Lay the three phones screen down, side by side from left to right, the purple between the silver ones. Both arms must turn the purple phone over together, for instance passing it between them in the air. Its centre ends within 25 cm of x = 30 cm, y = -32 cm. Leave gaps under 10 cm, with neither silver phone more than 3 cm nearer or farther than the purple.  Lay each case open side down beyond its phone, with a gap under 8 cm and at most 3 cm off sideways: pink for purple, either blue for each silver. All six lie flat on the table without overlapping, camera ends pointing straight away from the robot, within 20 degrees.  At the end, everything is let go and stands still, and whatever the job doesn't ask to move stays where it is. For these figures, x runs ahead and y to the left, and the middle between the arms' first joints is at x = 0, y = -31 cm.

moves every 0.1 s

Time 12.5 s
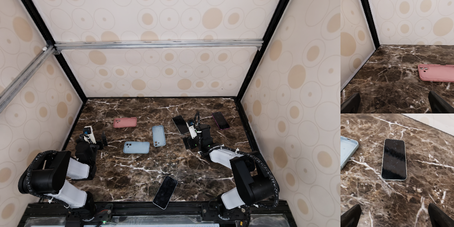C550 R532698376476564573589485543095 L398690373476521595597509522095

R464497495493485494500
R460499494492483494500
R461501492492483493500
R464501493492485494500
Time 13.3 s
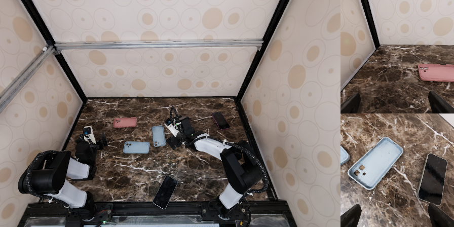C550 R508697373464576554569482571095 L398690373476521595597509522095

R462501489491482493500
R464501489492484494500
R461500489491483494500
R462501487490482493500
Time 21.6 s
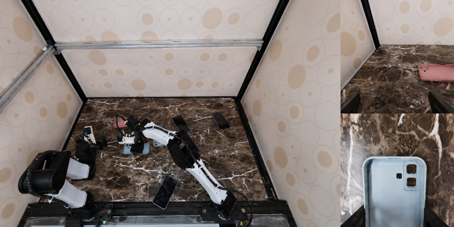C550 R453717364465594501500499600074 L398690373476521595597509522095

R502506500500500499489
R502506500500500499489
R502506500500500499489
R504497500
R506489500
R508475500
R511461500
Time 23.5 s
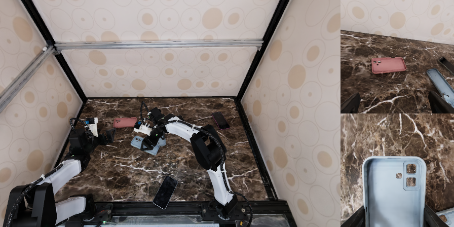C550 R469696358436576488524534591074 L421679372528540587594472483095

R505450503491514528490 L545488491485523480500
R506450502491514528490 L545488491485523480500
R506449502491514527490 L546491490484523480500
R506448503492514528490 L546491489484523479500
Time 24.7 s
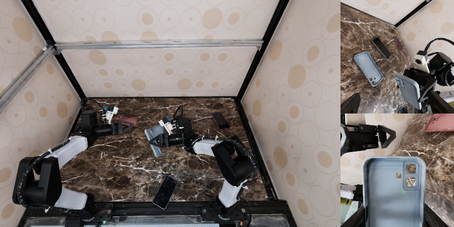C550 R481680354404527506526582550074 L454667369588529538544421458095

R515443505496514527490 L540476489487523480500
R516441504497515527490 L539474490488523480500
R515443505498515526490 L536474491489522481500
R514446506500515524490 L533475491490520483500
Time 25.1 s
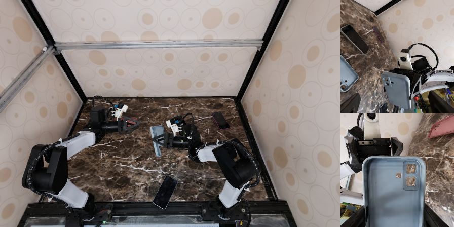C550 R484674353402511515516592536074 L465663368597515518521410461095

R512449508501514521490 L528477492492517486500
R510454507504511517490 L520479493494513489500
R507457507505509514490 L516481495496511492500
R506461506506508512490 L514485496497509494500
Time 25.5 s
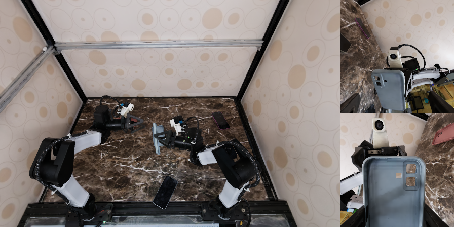C550 R485669354403502523509595529074 L471659367600506507508407464095

R505465505506508511490 L514489496497508495500
R505467504506507510490 L514491497497507496500
R504469502506507509490 L513491497497506496500
R504470502507506509490 L512492498497505497500
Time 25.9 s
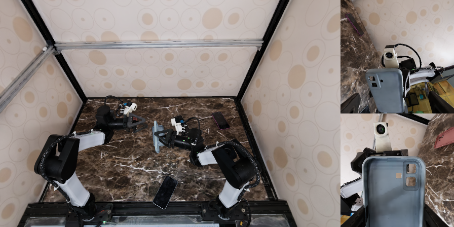C550 R485667355404499527506596527074 L474657367600501502502406465095

R503471502507505508490 L511494498497504498500
R502471503508505507490 L510495499497503499500
R502473502508504506490 L508497500498503500500
R502473502508504506490 L506498501498502500500
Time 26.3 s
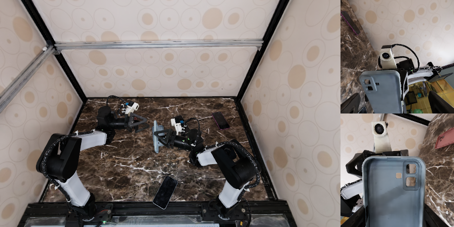C550 R485667355404498528505596526074 L476656366600500500500406466095

R503473503508504506490 L504499502
R503473503508504506490 L504500501497501500500
R504473503509504506490 L504500501497502500500
R504473503509504506490 L504501501497502501500
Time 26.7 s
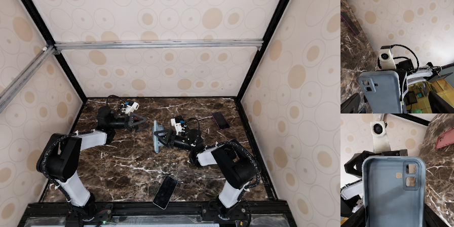C550 R485666355404498528505596526074 L476656366600499500499406465095

R503473502509504506490 L504501501497502501500
R503473503509504506490 L504501501497501501500
R503473502509503506490 L504501501497501501500
R504473502509503506490 L504501501497501501500
R504473502509503506490 L504501501497501501500
R504473502509503506490 L504501501497501501500
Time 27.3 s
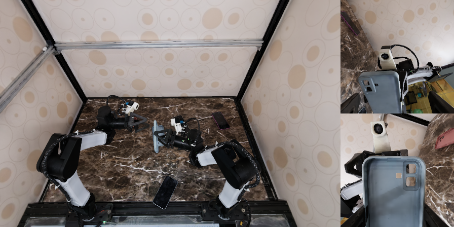C550 R485666355404498528506596526074 L476656366600500500499406466095

R504473502509503506490 L504501501497501501500
R504473502509503506490 L503501501
R504475502508503506490 L502501501
R503479502507503505490
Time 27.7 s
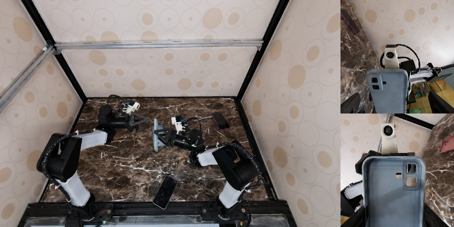C550 R485662355405493529502595531074 L477656366600500499500405467095

R502488502504502503490
R501494502
R501496502
R501496502
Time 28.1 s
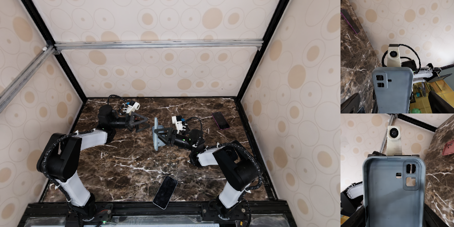C550 R485661356405491529501595532074 L477656366600500499500405468095

R501496502
R501497502
R500496502
R500496502
R500497502
R501497502
R500498501 L501503498500502501500
R500500500500500500490 L501507496500503501500
L506509494500503502500
L510510493499503502500
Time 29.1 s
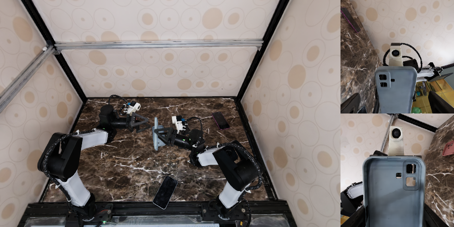C550 R486661356405491530501595533074 L478657366600501497500405468095

L514507493499501502500
L515505495
L512503499
L510502500500497501500
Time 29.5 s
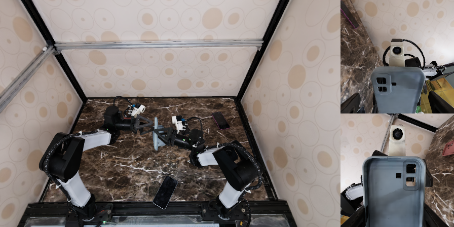C550 R486661356405491530501595533074 L483659363600503495501405468095

L508502501500497501500
L508502501500497501500
L508501501500497500500
L505500501
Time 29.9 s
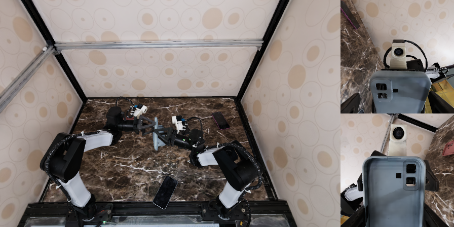C550 R486661356405491530501595533074 L486659363600504497502405468095

L505500501
L505500501
L503499501
L502499501
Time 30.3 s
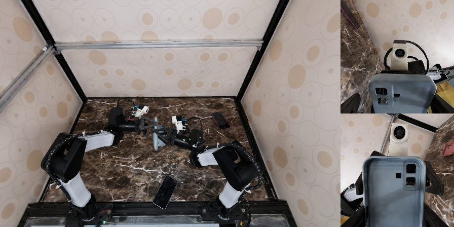C550 R486661356405491530501595533074 L487660363600504497503405469095

L500498501
L499498501
L499498501
L499498501
L499498501
L499498501
L499498501
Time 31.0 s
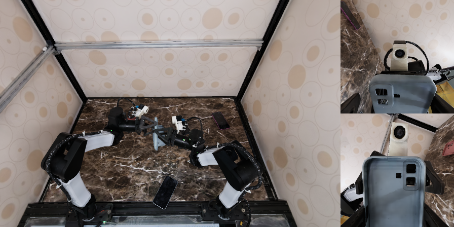C550 R486661356405491530501595533074 L487660363600504498503405469095

L499498501
hold
hold
hold
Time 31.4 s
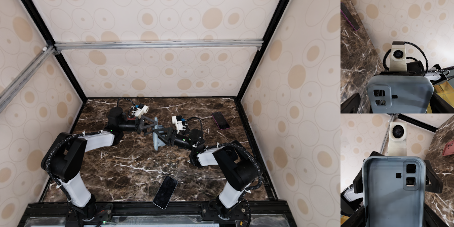C550 R486661356405491530501595533074 L487659363600503498502405468095

hold
L500501500500499501467
L500501499500499501467
L500502499500499501483
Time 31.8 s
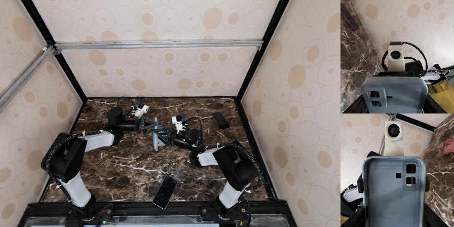C550 R486662356405492530502595531074 L487659363600503498502406467074

R500497500 L499503499499499501489
R500497500 L499502499499499501489
R500497500 L499502499499499501489
R500497500502500501521 L499502499
R500497500502500501521 L499502499
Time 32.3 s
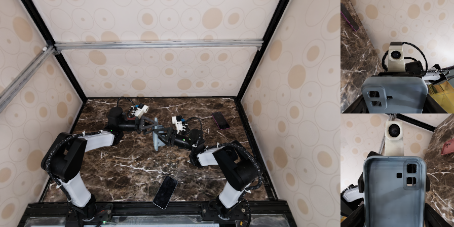C550 R486661356405492530502595531086 L487659364600503499502405467074

R500497500501500501515 L499502499
L499502498
L499501497
L499500497
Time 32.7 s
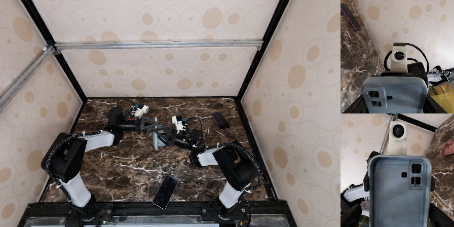C550 R486661356405491530501595532094 L487660364600504500504405469074

R505499500 L494499498
R510500499 L489498499
R518501497 L481497500
R525502495500500499500 L474496500
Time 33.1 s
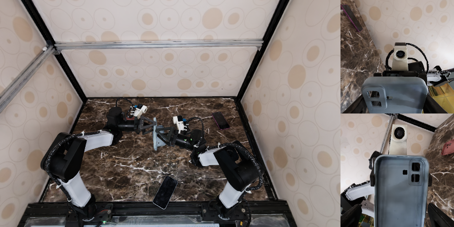C550 R488661356405491530501595532094 L485660365600504501504405469074

R522506489497501493500 L474500501499499505490
R515509482493502488500 L479504499498498509490
R508518477489503482500 L485508497496496513490
R505532477484505477500 L488510501496495515490
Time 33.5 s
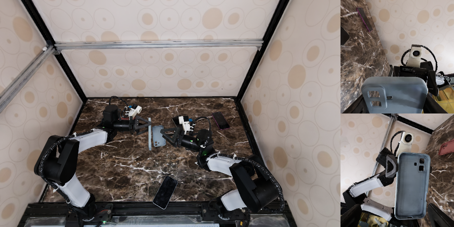C550 R494656351405497532508594532094 L479663366599513505514405473074

R502546478480506473500 L488514504494493518490
R503554479477507470500 L487517506494492520490
R505553480477508469500 L485518505494492521490
R507546481479509470500 L484517504494492522490
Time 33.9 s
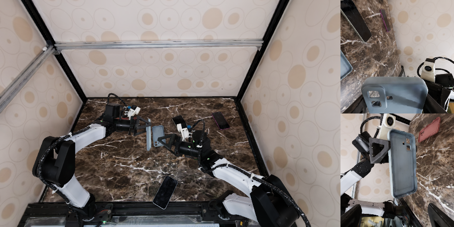C550 R493664343409524534530594515094 L476669369594533511534408481074

R508541480481509470500 L484517504494492523490
R510540478482509470500 L484516504494493523490
R511539478482509470500 L485517504493493524490
R513537478483509470500 L485520504492494525490
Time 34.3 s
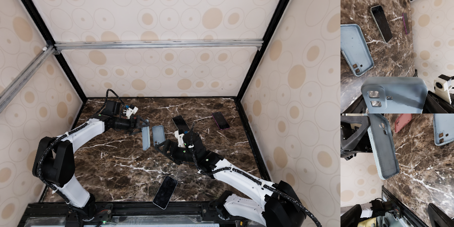C550 R492671336420550533553585500094 L471673372583553517555418489074

R514534478483510471500 L486523504491495525490
R515533477483510471500 L486528503490496526490
R515535477483510471500 L485528501490496526490
R516536477482510470500 L484527501490497527490
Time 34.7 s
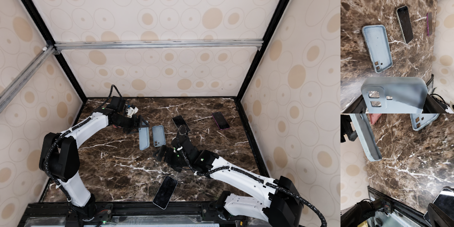C550 R492677328435571529570570486094 L468680374566573516574433497074

R518535476483510470500 L484525501490498527490
R518532475483510470500 L484524502490498527490
R519530475484510470500 L483525500490499528490
R520529474484510470500 L482525499489499528490
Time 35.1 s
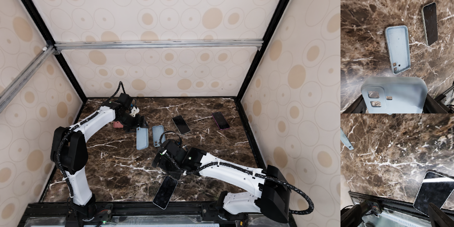C550 R492683321455587520583549473094 L465686377545588512589454502074

R522529474484510469500 L481524498489500528490
R523528473484510469500 L480524498488500528490
R523529473485510470500 L479525496488501528490
R524528475486509472500 L480524495488501526490
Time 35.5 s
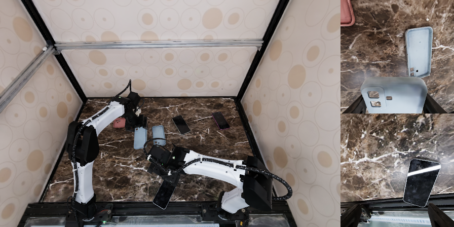C550 R492690314477597509589525463094 L462692380522597505598478503074

R524524478489507475500 L482521492489501522490
R523521484491506479500 L484519490490501517490
R521518487493504483500 L487516490492500513490
R520517489494503485500 L490514491493500510490
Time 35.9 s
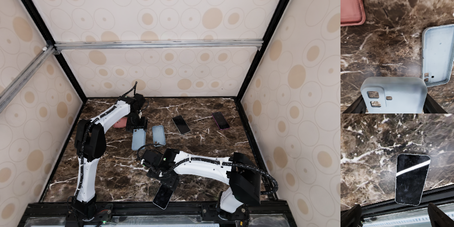C550 R494695311488599504590512457094 L459698381508600499600492503074

R518516489495502486500 L492512492494500508490
R517516489495502486500 L494511494495500507490
R517515490495502487500 L495510494495500506490
R517514491496502488500 L496510494495500505490
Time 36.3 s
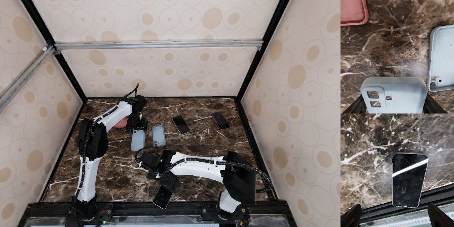C550 R494698310493600502589508456094 L458701381503600498600497502074

R517513492496501489500 L496511493495500504490
R517512493497500490500 L497508492496500503490
R517511493497500490500 L497506493496500503490
R518510493497500490500 L497506492496500503490
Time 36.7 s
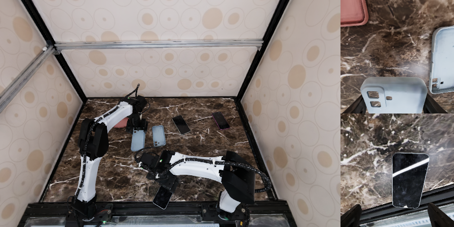C550 R493698309492600502589508455094 L458702381503600498600497502074

R519511493496500490500 L497506492496500503490
R519510493496500490500 L497506492496500503490
R519510493496500490500 L497506492496500503490
R519511492496500489500 L497506492496499503490
R519511492496500489500 L497506491495499502490
R519510492497500490500 L498506491495499502490
R519510493497500490500 L498506491495499502490
R519510493497500490500 L498506491495499502490
R520510493496500489500 L498506491495499502490
R520510492496500489500 L497506491495499502490
R520510492496500489500 L498506491496500502490
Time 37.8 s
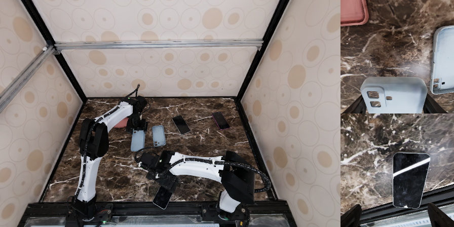C550 R493699310492600502589508455094 L457702381502600497600498502074

R520510492496500489500 L498504493496500502490
R520510492497500489500 L498503493497500502490
R520510492497500489500 L498503494497499502490
R519509493497500490500 L498503494497499502490
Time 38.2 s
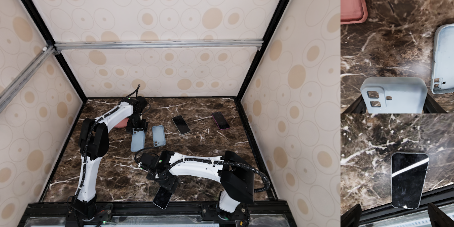C550 R494699309493600501589507455094 L458702380501600497600499502074

R518508494497500491500 L498503494497499502490
R518508494497500491500 L497503495497499502490
R518508494497500491500 L497502495497499501490
R518508494497500491500 L497502495
R518508494497500491500 L498502496
R516507494497500492500 L498502496
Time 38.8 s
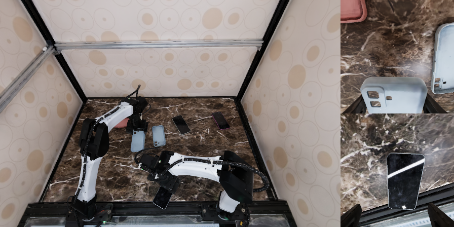C550 R496700308497600500589503455094 L458703380501600496600499502074

R512505496498500494500 L498502496
R507502498499500496500 L498502496
R504501499 L498502496
R503501499 L498501496
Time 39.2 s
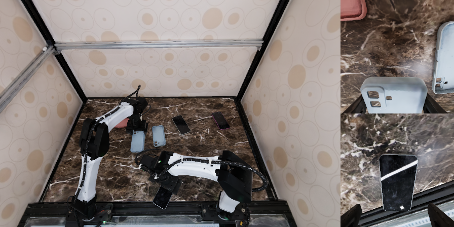C550 R497701308501600499589499455094 L457703379501600495600499502074

R503500500 L498500498
R502500500
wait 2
R502506500 L500504499
R502513501500501499500 L500509499
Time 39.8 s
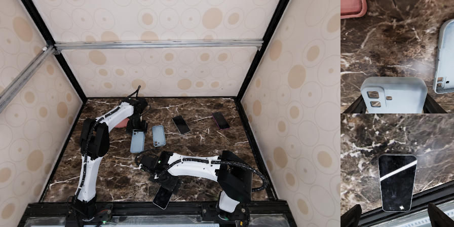C550 R498702307501600498589498455094 L457703379500600494600500502074

R503524502500502498500 L500518498
R500529503 L499524497499499501490
R497524503 L500522499
R495519504502502502500 L500519501
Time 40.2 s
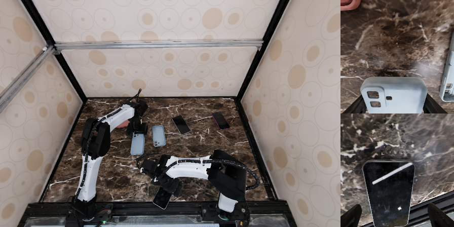C550 R500710307505600497589494455094 L457709378499600492600501502074

R494516504502502503500 L500517501
R495515504502502502500 L500515500
R497514503 L500515501
R496512504 L500514501
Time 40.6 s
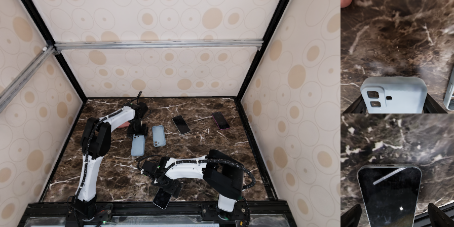C550 R500714307505600497589494454094 L457712378500600492600501503074

R496508503 L500512500
R497507503 L500512500
R498507503 L500512500
R499509503 L499513500
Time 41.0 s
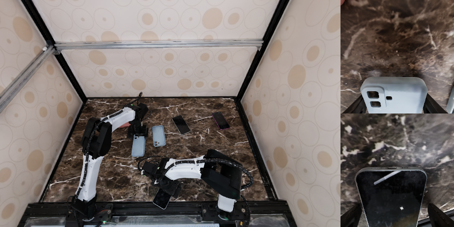C550 R499716307504600497589495454094 L457714378500600493600500503074

R499510503 L499514499
R499510503 L499511499
R499510503 L499508499
R499510502 L499507499
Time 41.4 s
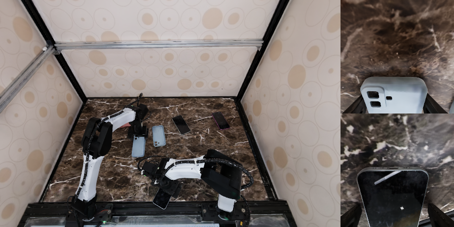C550 R499716307503600498589496454094 L457716378500600493600500503074

R500510502 L499507499
R500510502 L499507499
R500510502 L499507499
R500510502 L499507499
R501510502 L499507499
R500510502 L499507498
R501510502 L499507498
R500508501500500500485 L499502499500500500514
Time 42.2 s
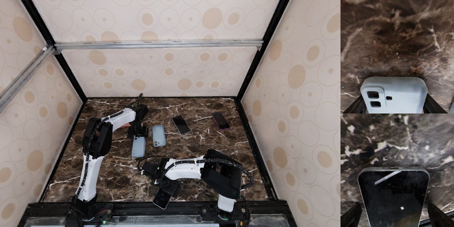C550 R498716307502600498589497454090 L457716378499600493600501503075

R500506500500500500485 L500497500500500500506
R502505499499500499472 L500497500500500500519
R506505497499500497480 L500497500500500500512
R506504497499500497488 L500497500500500500509
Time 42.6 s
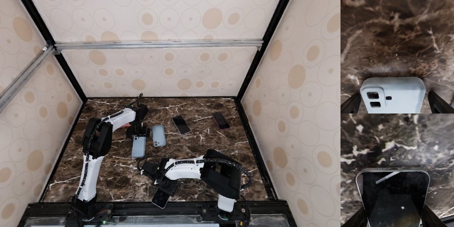C550 R497717308501600499589499454071 L457716378500600494600501503094

R506504497499500497489 L500498500
R506504498498500497489 L500498500
R507504498498501497490 L500498500
R506496498499500497490 L500490501
R506487497499500497490 L500483501
R506473497499500497490 L501471501
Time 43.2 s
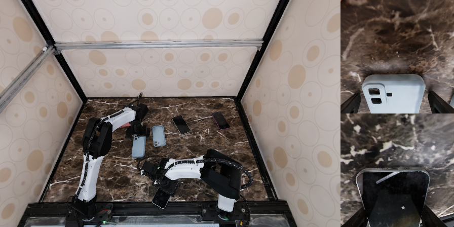C550 R498716307503600498589496454071 L457714378499600493600501503094

R504460499 L501461502
R498448503500500503490 L500455501502501500500
R495443505501500506490 L500452499503502499500
R497450511501499512490 L500458495508508499500
